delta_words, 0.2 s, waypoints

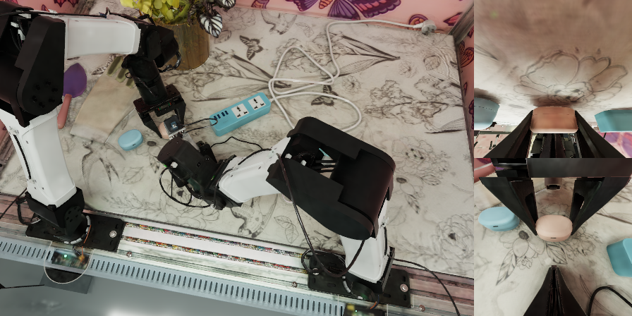R -127 687 344, -38 63 68, 86 -2 50, 7. L -164 678 409, 22 91 -35, 86 -1 51, 58. Camera 700, 0 90 43, 100 0 0

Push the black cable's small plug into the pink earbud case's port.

R left 8 up 15 away 12 tipaway 2 tipleft 3 close 7 L right 0 close 40
